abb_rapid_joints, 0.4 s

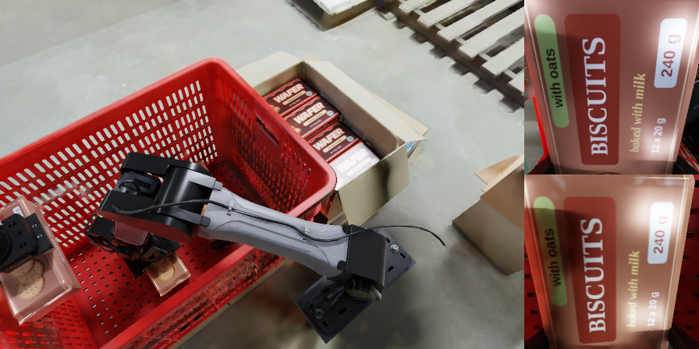R joints 39 165 96 -12 8 37, 363 70 58, 20 -1 -98, 1 -100 2, 77. L joints 4 106 70 -45 1 2, 359 227 353, 14 0 -99, 3 -100 0, 76. Camera -6 2 911, 40 -30 -87, -60 -80 0
T_ROB_R: MoveAbsJ [39.5,165.0,96.4,-12.0,8.0,37.2], vmax, fine, tool0;
T_ROB_R: g_MoveTo 76.7;
T_ROB_L: MoveAbsJ [4.1,105.9,69.5,-44.8,1.1,2.2], vmax, fine, tool0;
T_ROB_L: g_MoveTo 76.4;

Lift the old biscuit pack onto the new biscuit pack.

T_ROB_R: MoveAbsJ [39.5,165.9,96.7,-11.7,7.8,37.3], vmax, fine, tool0;
T_ROB_R: g_MoveTo 71.8;
T_ROB_L: MoveAbsJ [4.1,106.2,69.5,-44.5,1.1,2.2], vmax, fine, tool0;
T_ROB_L: g_MoveTo 71.8;
